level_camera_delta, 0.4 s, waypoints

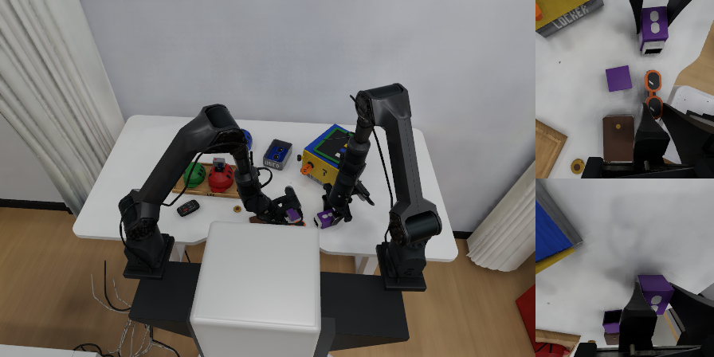R 200 961 699, -15 99 -7, 36 -1 -93, 42. L 52 949 650, 43 89 16, 32 2 -95, 25. Camera 983, 0 74 67, 100 0 0

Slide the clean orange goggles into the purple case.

R502502500501500498458 L520505499498494497493
